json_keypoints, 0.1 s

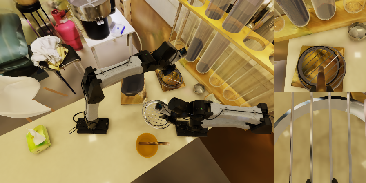R 43 -111 103, 13 55 -82, 97 -24 -1, 23. L 276 -157 278, 45 -63 -63, -88 -43 -20, 13. Camera -192 38 858, 46 0 -89, 2 -100 1
{"right": {"points": [27.6, -177.4, 201.8, 22.2, -106.1, 103.2, 63.5, -116.3, 102.7]}, "left": {"points": [221.4, -80.9, 354.2, 261.0, -163.6, 275.1, 290.1, -149.5, 281.8]}}

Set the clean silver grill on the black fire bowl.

{"right": {"points": [27.6, -177.2, 202.0, 33.2, -108.5, 103.2, 52.6, -113.3, 103.0]}, "left": {"points": [213.7, -76.2, 341.8, 254.1, -151.8, 257.2, 272.0, -143.8, 261.0]}}
